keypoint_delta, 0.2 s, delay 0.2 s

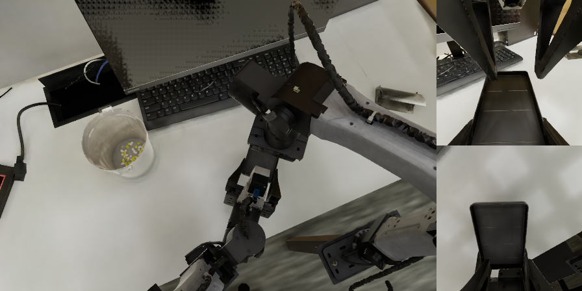R 110 625 179, 1 100 -1, 95 -1 -33, 40. L 89 676 148, 31 19 93, 95 1 -32, 68. Camera 761, 0 96 29, 100 0 0

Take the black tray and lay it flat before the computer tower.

R496509500443498516543503484 L500500500494499502506500498
